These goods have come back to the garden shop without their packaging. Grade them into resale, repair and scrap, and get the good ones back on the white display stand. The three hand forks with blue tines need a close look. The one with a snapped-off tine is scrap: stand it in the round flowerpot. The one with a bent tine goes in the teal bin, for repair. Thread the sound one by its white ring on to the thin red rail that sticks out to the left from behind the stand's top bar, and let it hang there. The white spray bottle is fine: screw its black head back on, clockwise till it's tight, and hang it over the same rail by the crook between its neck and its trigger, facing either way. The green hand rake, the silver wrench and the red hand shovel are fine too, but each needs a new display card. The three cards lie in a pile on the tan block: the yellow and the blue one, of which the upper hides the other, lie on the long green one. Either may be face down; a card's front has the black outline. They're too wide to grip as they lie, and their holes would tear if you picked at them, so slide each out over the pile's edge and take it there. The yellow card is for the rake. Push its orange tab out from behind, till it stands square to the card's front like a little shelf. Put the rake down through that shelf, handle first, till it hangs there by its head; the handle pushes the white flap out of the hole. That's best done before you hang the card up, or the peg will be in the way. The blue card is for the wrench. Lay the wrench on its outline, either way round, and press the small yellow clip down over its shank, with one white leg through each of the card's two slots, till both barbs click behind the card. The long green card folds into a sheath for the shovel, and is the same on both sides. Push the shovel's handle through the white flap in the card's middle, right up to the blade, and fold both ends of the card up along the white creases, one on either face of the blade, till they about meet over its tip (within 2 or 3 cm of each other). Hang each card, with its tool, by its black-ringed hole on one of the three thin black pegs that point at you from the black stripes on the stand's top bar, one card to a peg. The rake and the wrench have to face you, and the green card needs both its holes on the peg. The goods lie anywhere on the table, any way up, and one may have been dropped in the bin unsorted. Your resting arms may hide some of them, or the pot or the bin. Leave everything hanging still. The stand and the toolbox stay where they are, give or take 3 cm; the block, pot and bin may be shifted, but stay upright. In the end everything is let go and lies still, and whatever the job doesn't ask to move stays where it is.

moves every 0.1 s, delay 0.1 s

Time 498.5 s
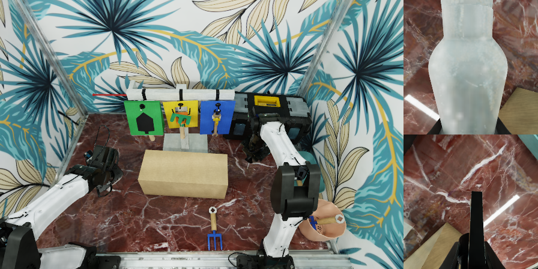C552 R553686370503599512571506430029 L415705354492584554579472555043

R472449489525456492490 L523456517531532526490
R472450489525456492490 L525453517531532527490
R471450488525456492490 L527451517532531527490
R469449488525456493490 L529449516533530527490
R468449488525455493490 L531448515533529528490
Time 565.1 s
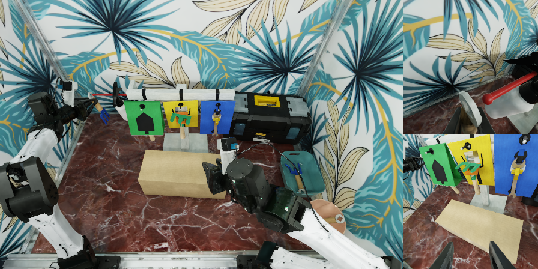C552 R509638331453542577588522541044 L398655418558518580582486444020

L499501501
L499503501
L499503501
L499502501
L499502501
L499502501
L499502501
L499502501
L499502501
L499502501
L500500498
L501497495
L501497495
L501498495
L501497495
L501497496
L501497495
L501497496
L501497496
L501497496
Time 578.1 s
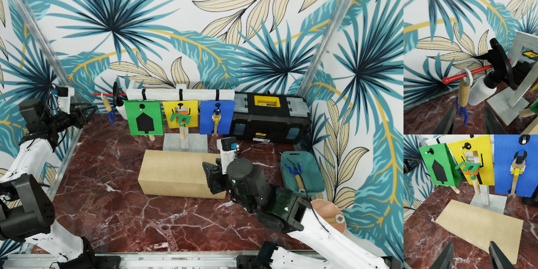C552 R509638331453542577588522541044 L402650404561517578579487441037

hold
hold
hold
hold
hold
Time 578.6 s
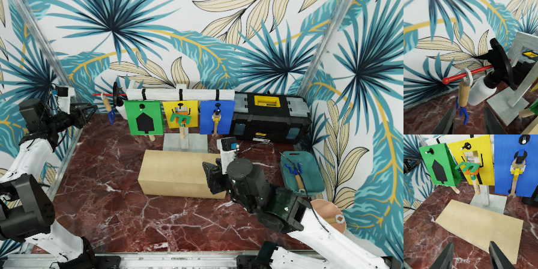C552 R509638331453542577588522541044 L402650404561517578579487441037

hold
hold
hold
hold
hold
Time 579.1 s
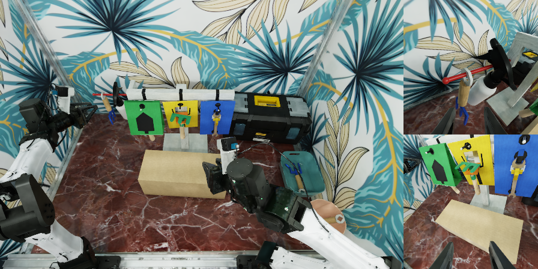C552 R509638331453542577588522541044 L402650404561517578579486441037

done
